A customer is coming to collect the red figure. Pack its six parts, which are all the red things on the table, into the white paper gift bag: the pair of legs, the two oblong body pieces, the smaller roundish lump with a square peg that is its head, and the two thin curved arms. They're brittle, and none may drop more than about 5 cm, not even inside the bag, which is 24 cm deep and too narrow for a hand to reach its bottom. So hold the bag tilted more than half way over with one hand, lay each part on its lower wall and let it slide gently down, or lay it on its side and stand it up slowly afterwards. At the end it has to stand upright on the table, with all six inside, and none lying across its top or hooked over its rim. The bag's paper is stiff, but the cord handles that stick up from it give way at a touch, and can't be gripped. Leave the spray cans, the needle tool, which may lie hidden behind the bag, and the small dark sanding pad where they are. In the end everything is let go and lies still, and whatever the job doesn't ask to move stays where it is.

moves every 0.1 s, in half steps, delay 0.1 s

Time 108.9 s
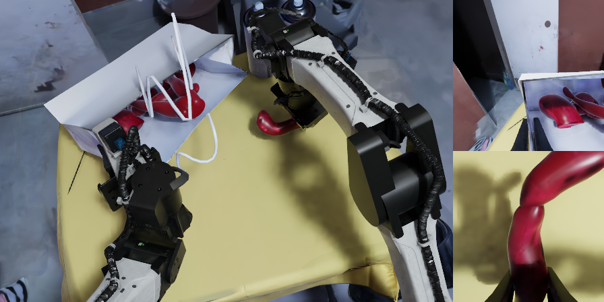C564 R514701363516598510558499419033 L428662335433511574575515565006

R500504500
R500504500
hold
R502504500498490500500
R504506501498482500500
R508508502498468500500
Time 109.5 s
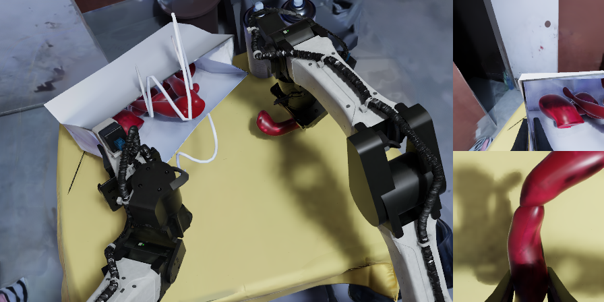C564 R514702363516598510560498420033 L428662335433511574575515565006

R512506502498458500500
R511496506502450502500
R510484512505446505500
R511474516507444507500
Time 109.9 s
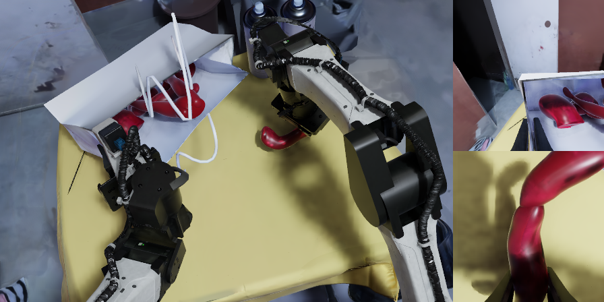C564 R515707361517598508574492434033 L428662335433511574575515565006

R508472520508444510500
R507480518506444509500
R503488515504444511500
R503496515504442511500
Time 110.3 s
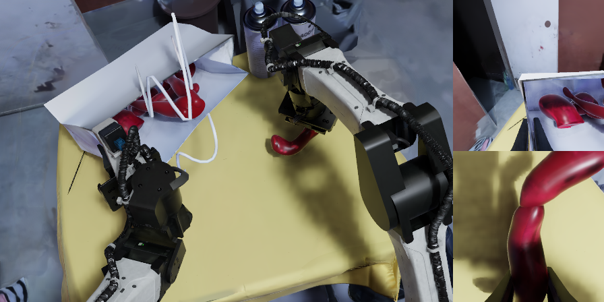C564 R518708362514598511589492455033 L428662335433511574575515565006

R503500515506442511500
R501504516508444512500
R498500520508448512500
R494494521510458514500
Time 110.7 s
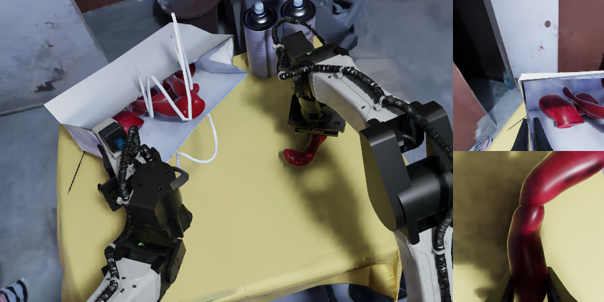C564 R521713361511599511598492480033 L428662335433511574575515565006

R492490523510472514500
R490490518510484512500
R489490516510490512500
R489492514508494512500
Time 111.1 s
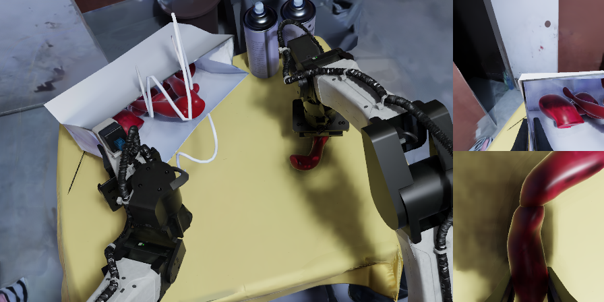C564 R521715362508599513600493494033 L428662335433511574575515565006

R491494513508496512500
R489498512506498511500
R489496512506498511500
R491496513506500511500
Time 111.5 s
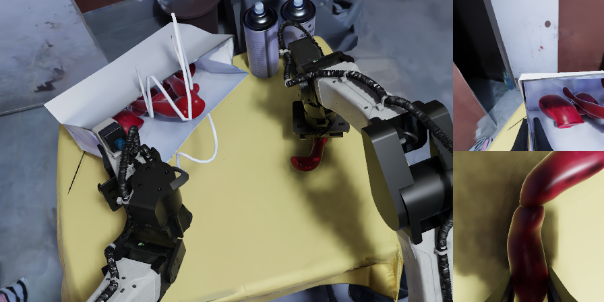C564 R521716362507599514600493495033 L428662335433511574575515565006

R491496513506500511500
R489496512506498511500
R489496512506498511500
R489496512504498511500
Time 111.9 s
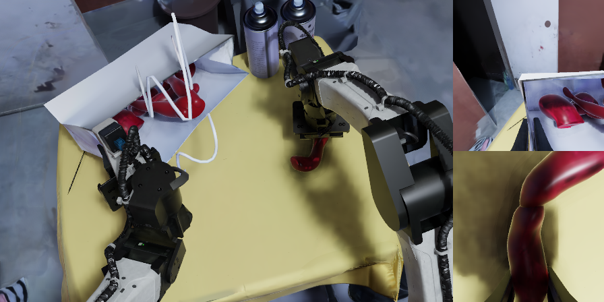C564 R521716362507599514600493495033 L428662335433511574575515565006

R491496513504500509500
R492496511505500507500
R497496504
R500498498
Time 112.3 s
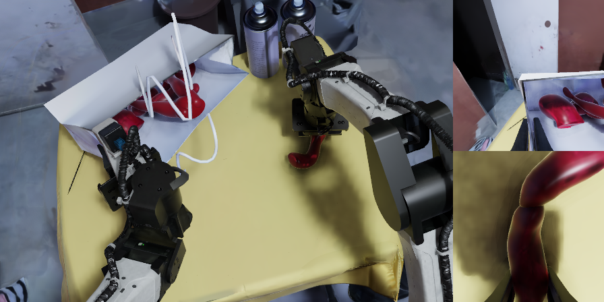C564 R520716364503599517600498495033 L428662335433511574575515565006

R503496496
R503496496
R503496496
R505496497
R503496496
R502496498
R500496500
R500496500
R500496500
R500496500
R500496500
R500496500
R500496500
R500496500
R500496502
R500496502
R500496502500500500528
R500496502500500500528
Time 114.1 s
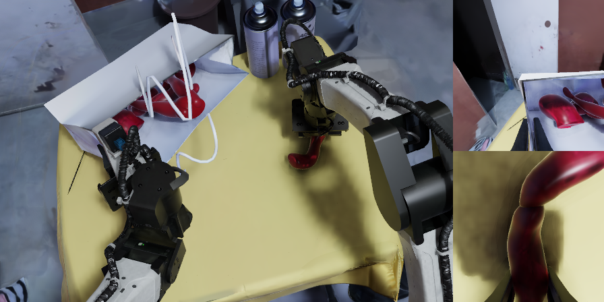C564 R520716363503599516600498496038 L428662335433511574575515565006

R500496502500500500517
R499496504
R499496506
R499498504
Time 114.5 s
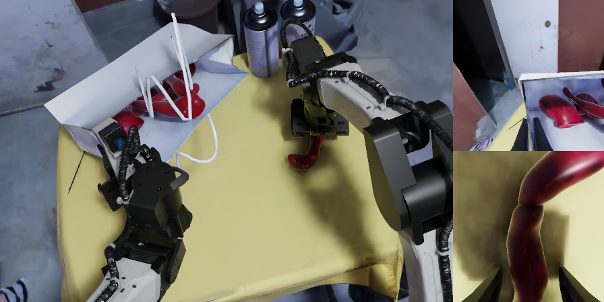C564 R520716363503599516600498496060 L428662335433511574575515565006

R499472496502500500521
R498450487502502500521
R487434471515508497511
R473434458526516493500
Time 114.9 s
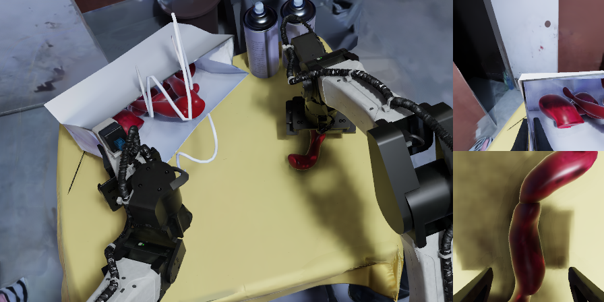C564 R520712363502598518600498495081 L428662335433511574575515565006

R468460445533524488500
R464492444538528485500
R475512461542534484500
R485512475546538482500
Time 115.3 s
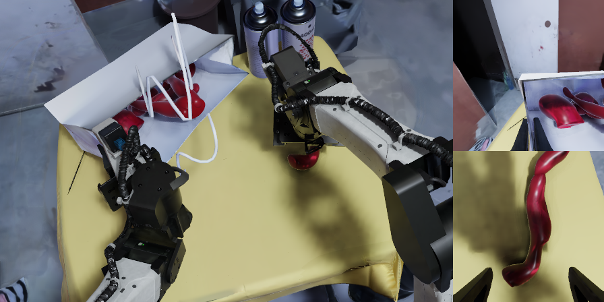C564 R514702353508595531599495489081 L428662335433511574575515565006

R490502490552540484500
R491492494556540486500
R495490495558540487500
R497492493556540486500
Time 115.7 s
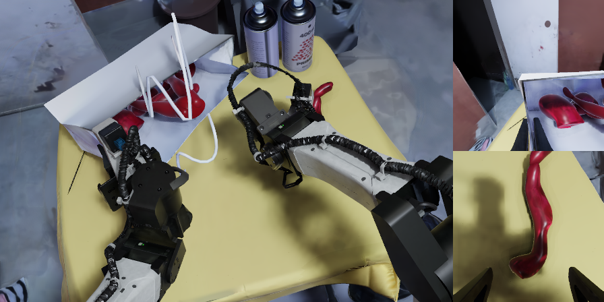C564 R510703347520586547596491475081 L428662335433511574575515565006

R500492492554538486500
R503494493549534487500
R507500493543532486500
R515510497531524488500
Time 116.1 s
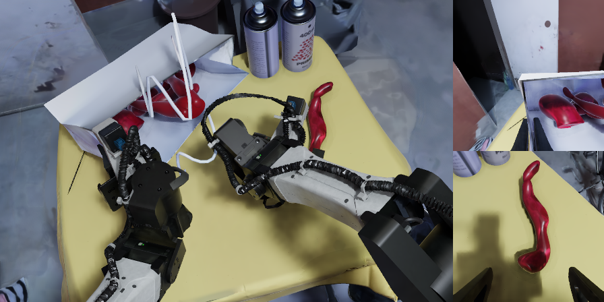C564 R506699345530573561592495461081 L428662335433511574575515565006

R513516494527522487500
R512524490525520485500
R507526483526520481500
R507526483524520480500
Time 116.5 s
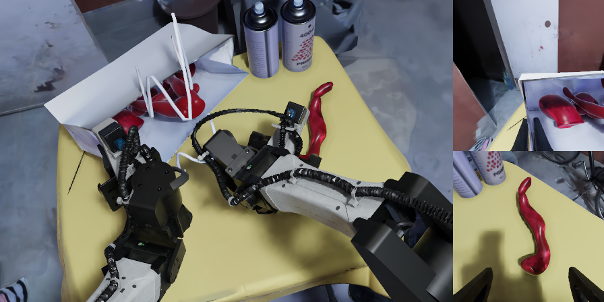C564 R506697345536566566588500453081 L428662335433511574575515565006

R512524488518516481500
R517518495511512484500
R515514499509508485500
R510514500507504487500
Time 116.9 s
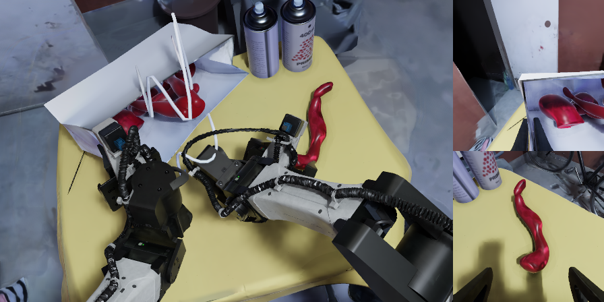C564 R506698343542559569585502447081 L428662335433511574575515565006

R510516500505504487500
R509516498503502486500
R505510497502500490500
R502504498
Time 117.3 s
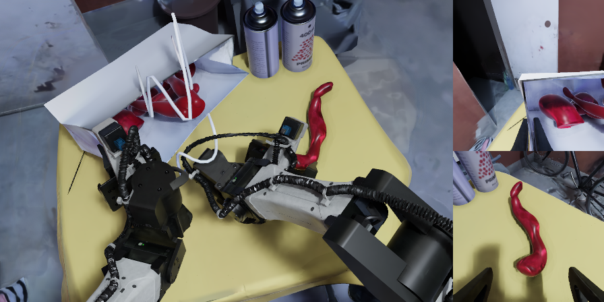C564 R507700343545556569584499446081 L428662335433511574575515565006

hold
hold
R502504498
R502504498
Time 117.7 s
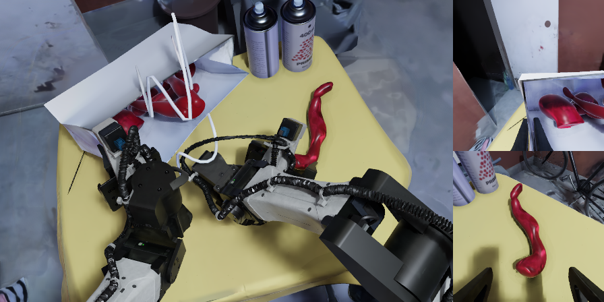C564 R507700343546554570584498446081 L428662335433511574575515565006

R502504498
R500504498
R500504498
R500504498
R502504498
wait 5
R506526509
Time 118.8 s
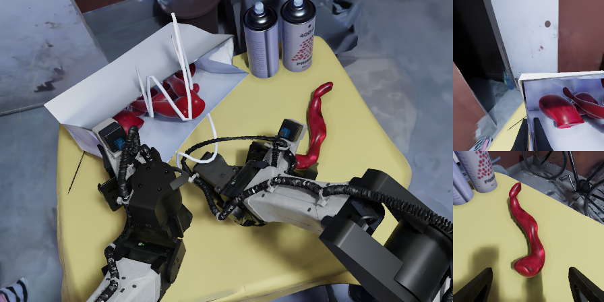C564 R507700343547555570584498446081 L428662335433511574575515565006

R513554517500498502500
R511552516
R512556525
R506552534501498506500
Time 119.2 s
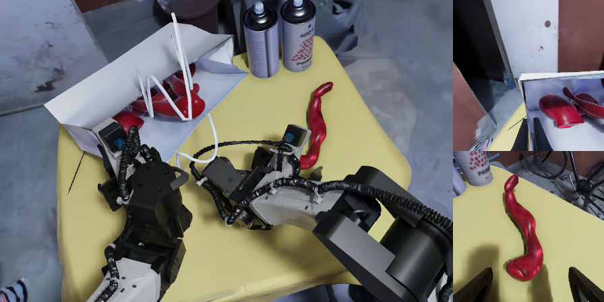C564 R510706344547554570584496447081 L428662335433511574575515565006

R504548531501498506500
R503544527
R496528520501498506500
R493518515501498506500
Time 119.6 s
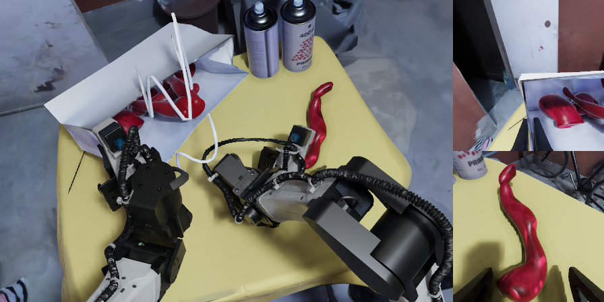C564 R512713347547554570584496447081 L428662335433511574575515565006

R496512511501500506494
R498512508499500504494
R499512504497500504488
R500512502497500504488
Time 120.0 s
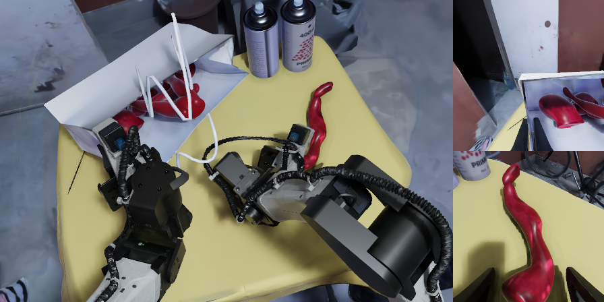C564 R511713348545554571585498447073 L428662335433511574575515565006

R500512502497500504488
R502512502498500502488
R502510502498500502488
R500506500498500502488
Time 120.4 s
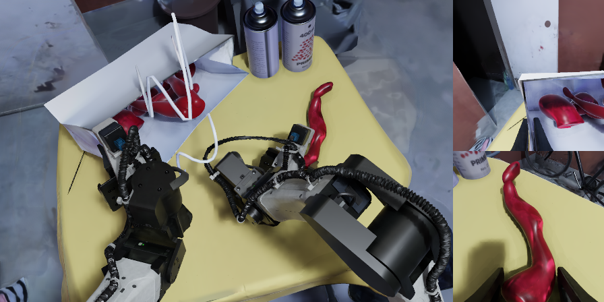C564 R511714349545554571585498447055 L428662335433511574575515565006

R500502500498500502488
R500502500498500502488
R500502500498500502494
R500502500498500502494
